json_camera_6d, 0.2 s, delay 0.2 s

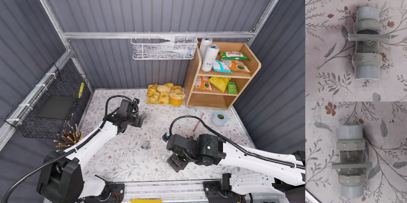R 112 260 597, -21 44 87, 69 -56 45, 85. L -104 98 761, 21 4 98, 94 28 -21, 84. Camera 791, -1 -64 -77
{"right": {"position": [0.112, 0.260, 0.597], "rotation": [-0.687, -0.703, 0.184, 0.695, -0.562, 0.450], "gripper": 0.085}, "left": {"position": [-0.104, 0.098, 0.761], "rotation": [0.285, -0.958, -0.020, 0.936, 0.282, -0.210], "gripper": 0.084}}

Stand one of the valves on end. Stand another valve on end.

{"right": {"position": [0.113, 0.266, 0.588], "rotation": [-0.704, -0.672, 0.228, 0.687, -0.563, 0.460], "gripper": 0.084}, "left": {"position": [-0.098, 0.099, 0.756], "rotation": [0.287, -0.958, 0.012, 0.932, 0.276, -0.233], "gripper": 0.084}}
